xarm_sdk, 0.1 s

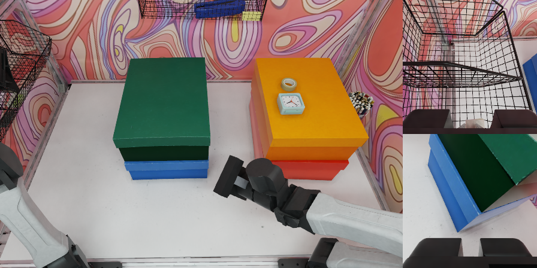R 237 -89 101, 64 59 -50, 77 -44 46, 0. L 409 498 286, 65 -6 -76, -7 -100 2, 14. Camera -110 3 768, 60 -1 -80, -2 -100 1
right.set_servo_cartesian([236.7, -88.6, 100.9, 137.6, -47.4, 93.9])
right.set_gripper_position(0)
left.set_servo_cartesian([409.4, 497.9, 285.9, 178.7, -40.8, -2.9])
left.set_gripper_position(160)

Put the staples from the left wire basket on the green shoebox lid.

right.set_servo_cartesian([236.9, -88.8, 100.7, 137.7, -47.3, 93.8])
left.set_servo_cartesian([412.0, 501.8, 278.9, 178.6, -39.7, -2.4])
left.set_gripper_position(179)
